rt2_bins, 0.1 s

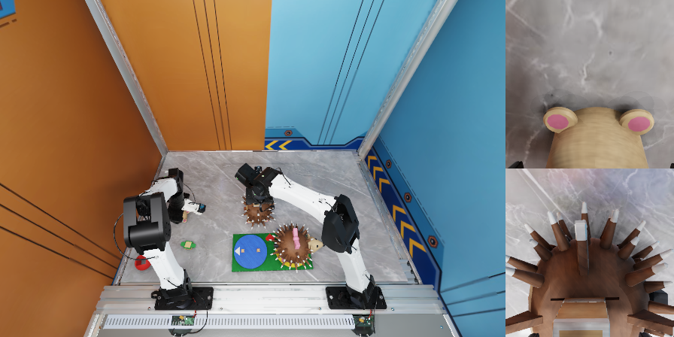R 344 37 133, 37 3 -93, 5 -100 -2, 58. L 329 393 36, 4 18 -98, -100 7 -2, 88. Camera -124 56 884, 65 0 -76, 0 -100 -1

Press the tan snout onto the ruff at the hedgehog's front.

0 128 128 128 128 128 128 101 128 128 128 129 128 128 19
